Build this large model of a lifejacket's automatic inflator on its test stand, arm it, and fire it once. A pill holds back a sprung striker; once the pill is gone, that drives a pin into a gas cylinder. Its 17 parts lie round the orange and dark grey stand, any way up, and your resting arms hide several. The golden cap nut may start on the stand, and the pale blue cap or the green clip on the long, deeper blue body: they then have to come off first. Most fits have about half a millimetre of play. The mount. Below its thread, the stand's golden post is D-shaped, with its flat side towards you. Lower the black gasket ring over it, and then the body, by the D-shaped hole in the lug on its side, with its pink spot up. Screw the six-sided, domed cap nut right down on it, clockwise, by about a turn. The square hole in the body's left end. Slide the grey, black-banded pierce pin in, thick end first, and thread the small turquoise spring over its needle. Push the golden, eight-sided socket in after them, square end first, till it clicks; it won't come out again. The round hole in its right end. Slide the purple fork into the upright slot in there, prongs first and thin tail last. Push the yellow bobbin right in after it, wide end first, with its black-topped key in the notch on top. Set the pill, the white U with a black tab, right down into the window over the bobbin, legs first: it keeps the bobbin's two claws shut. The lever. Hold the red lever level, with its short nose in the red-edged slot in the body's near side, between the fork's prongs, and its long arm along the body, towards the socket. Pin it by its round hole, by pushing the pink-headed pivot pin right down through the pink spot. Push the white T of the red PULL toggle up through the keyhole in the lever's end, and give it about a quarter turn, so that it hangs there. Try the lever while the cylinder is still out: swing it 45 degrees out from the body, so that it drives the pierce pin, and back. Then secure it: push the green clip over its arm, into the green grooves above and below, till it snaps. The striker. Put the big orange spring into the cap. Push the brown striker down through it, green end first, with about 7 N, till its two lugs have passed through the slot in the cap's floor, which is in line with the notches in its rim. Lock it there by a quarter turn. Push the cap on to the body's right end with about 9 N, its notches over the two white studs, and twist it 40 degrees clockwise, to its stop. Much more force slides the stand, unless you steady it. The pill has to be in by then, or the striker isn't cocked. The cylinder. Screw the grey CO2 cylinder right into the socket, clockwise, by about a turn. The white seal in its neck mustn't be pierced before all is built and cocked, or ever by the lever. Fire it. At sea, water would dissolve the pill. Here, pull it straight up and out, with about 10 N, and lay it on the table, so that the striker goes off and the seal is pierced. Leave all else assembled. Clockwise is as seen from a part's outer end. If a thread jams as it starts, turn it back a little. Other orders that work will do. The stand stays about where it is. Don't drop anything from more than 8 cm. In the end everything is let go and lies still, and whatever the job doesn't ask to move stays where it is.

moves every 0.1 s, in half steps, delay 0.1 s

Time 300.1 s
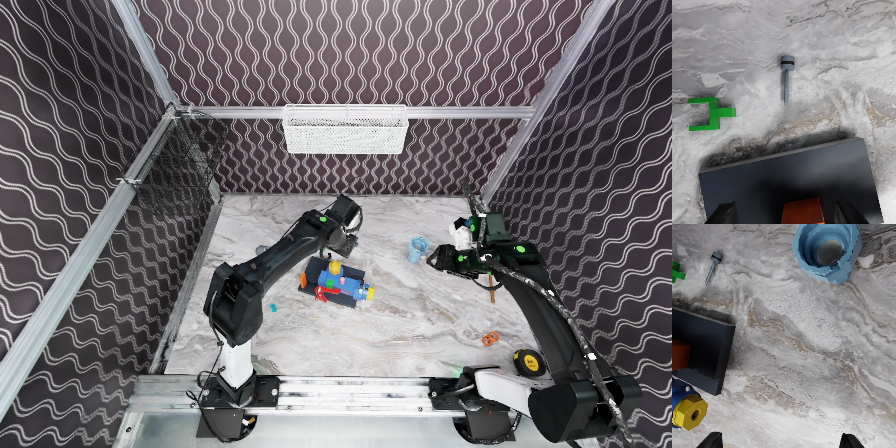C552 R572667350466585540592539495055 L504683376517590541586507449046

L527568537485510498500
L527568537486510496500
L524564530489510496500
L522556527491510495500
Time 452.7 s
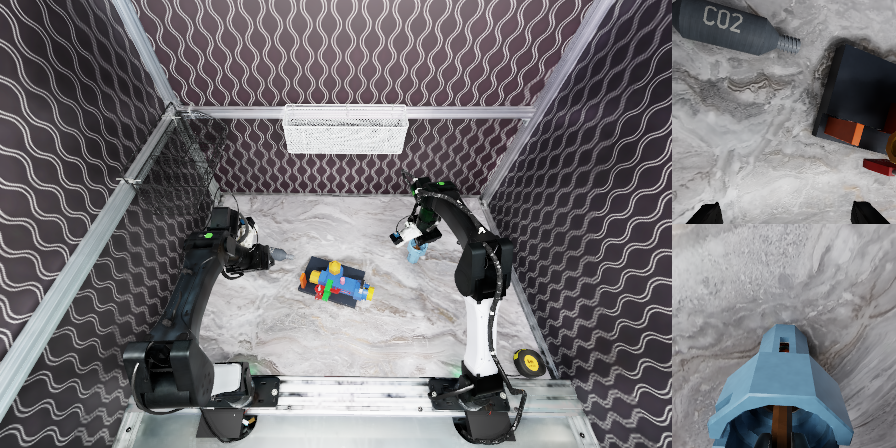C552 R567695386505600500464502593009 L445677353524591534597475498065

R506550485484498495491
R508550486484498495491
R508550486484498495491
R508550486484498495491
R506550485484498495491
R506550485484498495491
R506550485484498495491
R506550485484498495491
R506550485484498495491
R506550485486528496491
R508550486486556496491
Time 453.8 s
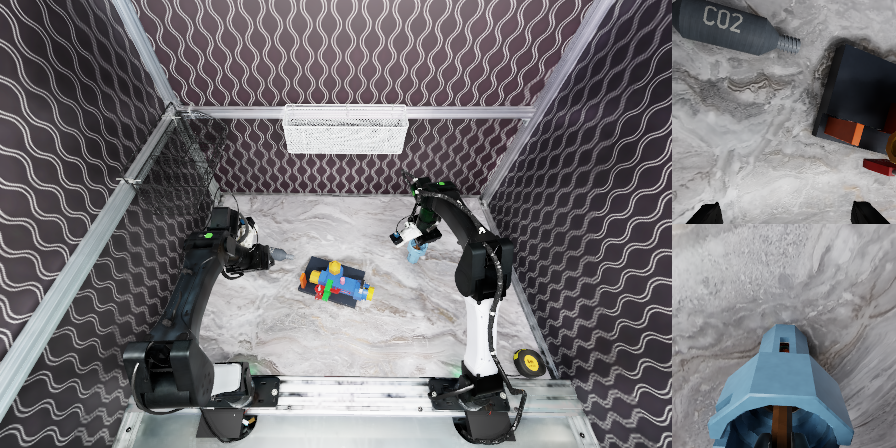C552 R567695386505600500466502594009 L445677353524591534597475498065

R506550485487582495491
R508550486489594496491
R507550488489600496491
R507550488489604496491
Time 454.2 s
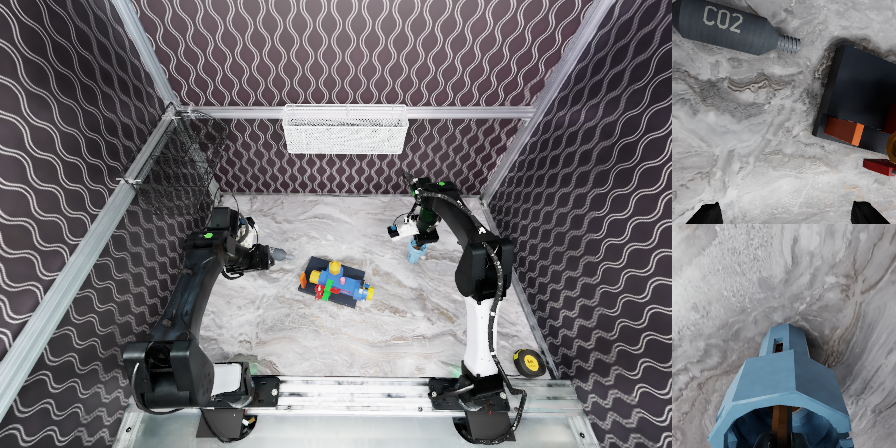C552 R568694386505600499505501600009 L445677353524591534597475498065

R506550490489606496491
R506550490489606496491
R508550491489608496491
R508550491490608494491
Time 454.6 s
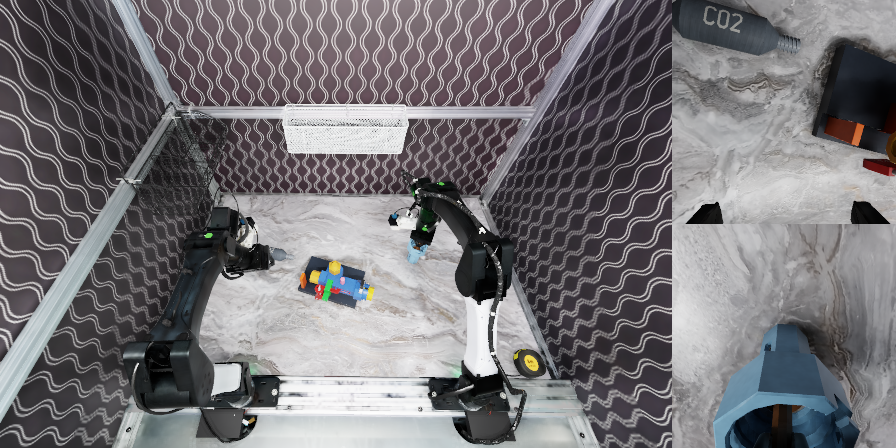C552 R568694386504600498552500585009 L445677353524591534597475498065

R507550492491608495491
R509550493491608495491
R509550493491608495491
R508550491489608496491
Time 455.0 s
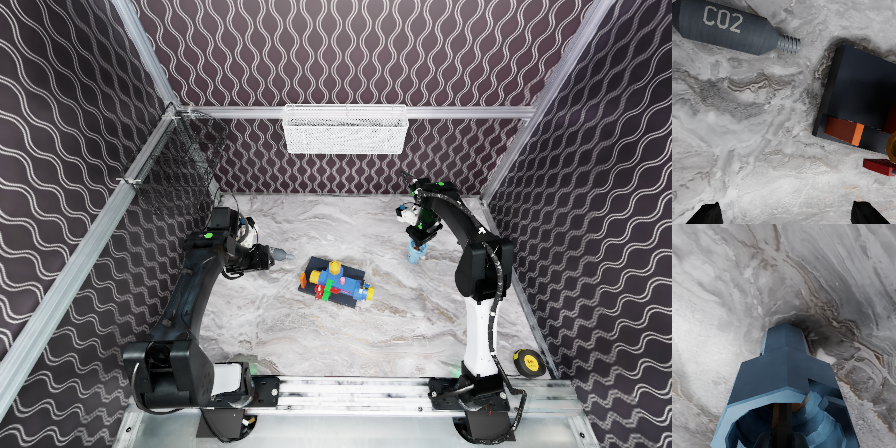C552 R569694386503600497584499555009 L445677353524591534597475498065

R510550492489580496491
R510550492489550496491
R510550492487526495491
R510550492487514495491
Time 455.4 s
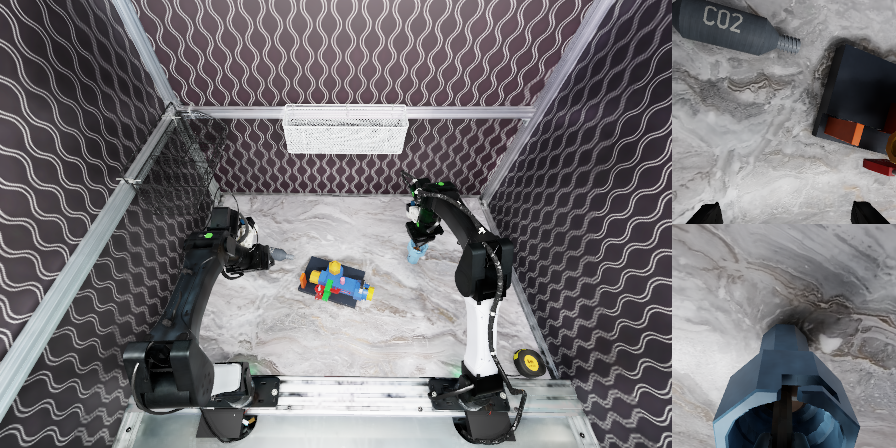C552 R570694386502600497598499520009 L445677353524591534597475498065

R511550493487508495491
R511550493487506495491
R511550493487504495491
R511550493487502495491
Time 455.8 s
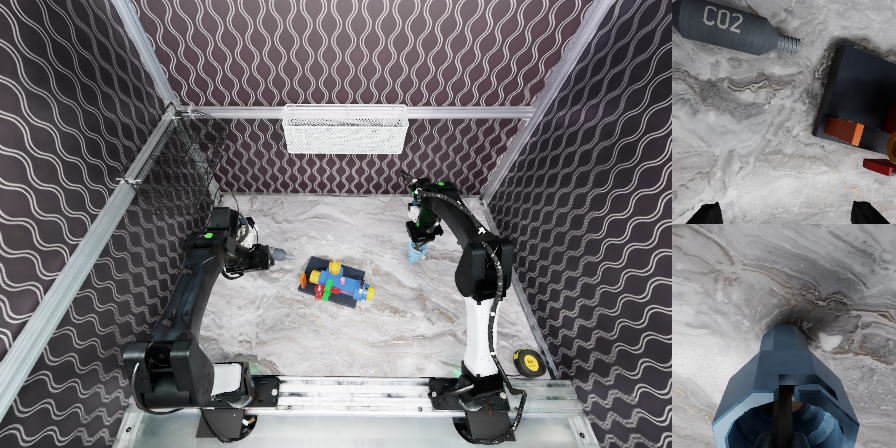C552 R570694386502600497598499518009 L445677353524591534597475498065

R509538493489502496491
R506526494490500497491
R505516496492500498491
R503504499497500498491
R502492501498500499491
R499484502500498500491
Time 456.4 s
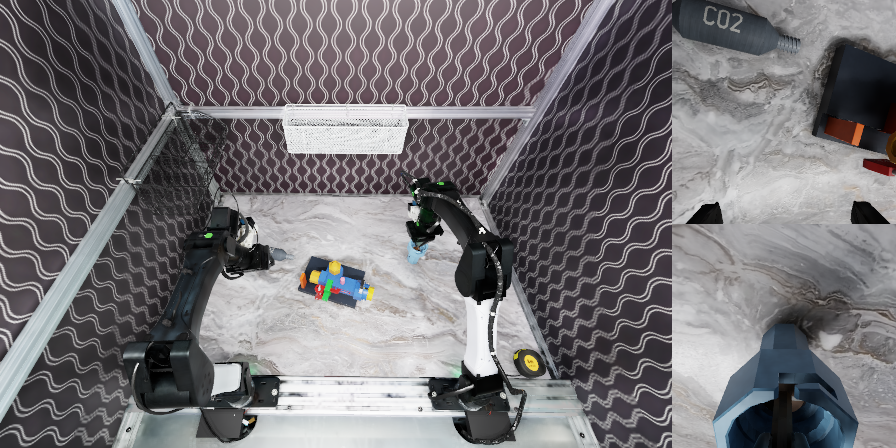C552 R570694385502600497598499518009 L445677353524591534597475498065

R501474503
R501462505
R505462512
R505470515507500500491
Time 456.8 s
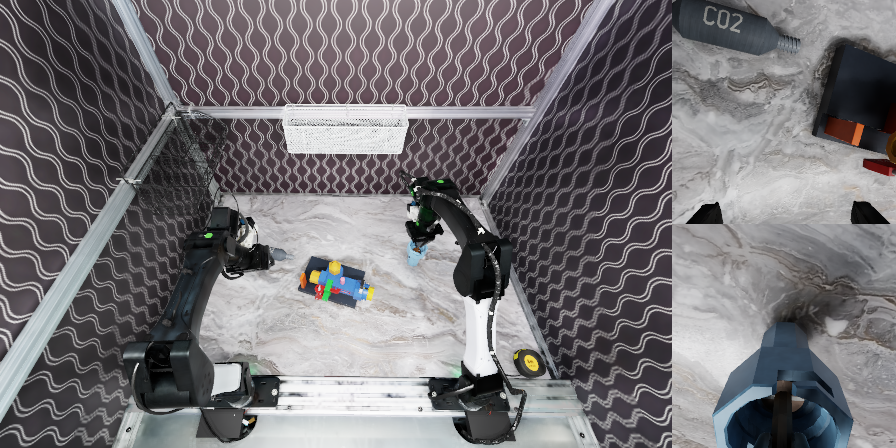C552 R569692384501600494598500518009 L445677353524591534597475498065

R506482513507500500491
R506486513507500500491
R507486516507500500491
R507486516507500500491
